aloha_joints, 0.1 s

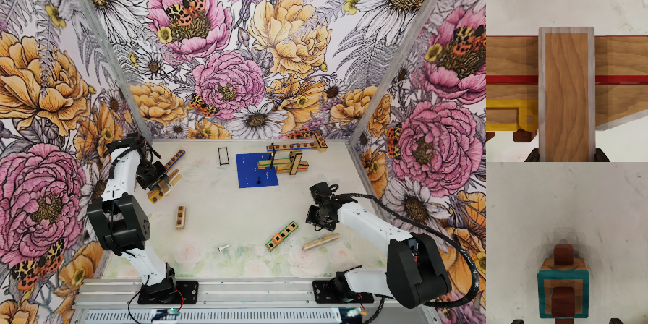R joints 16 76 42 -43 9 37, 244 -260 43, 25 -9 -96, -37 -93 -1, 55. L joints 15 102 96 -80 13 -27, 340 357 169, 13 -21 -97, 65 -72 24, 31. Camera -124 54 866, 64 -1 -77, -1 -100 1
[0.266, 1.782, 1.684, -1.400, 0.228, -0.474, 0.34, 0.284, 1.335, 0.732, -0.749, 0.152, 0.646, 0.60]

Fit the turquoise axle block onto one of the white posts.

[0.265, 1.782, 1.684, -1.400, 0.228, -0.474, 0.00, 0.278, 1.376, 0.718, -0.693, 0.149, 0.637, 0.60]
